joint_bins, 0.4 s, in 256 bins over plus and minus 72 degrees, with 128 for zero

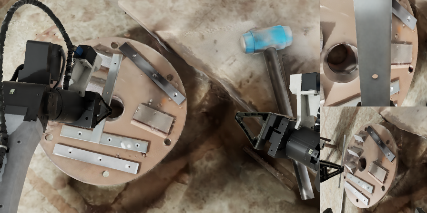R joints -13 64 62 -53 -49 13, 280 -164 256, 54 65 -54, 9 -68 -73, 76. L joints -6 92 77 -62 30 3, 323 114 163, 15 -52 -84, -26 -84 47, 22. Camera 87 0 1049, 27 0 -96, 0 -100 0

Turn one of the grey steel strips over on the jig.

133 126 106 175 108 161 209 126 112 97 167 151 102 0
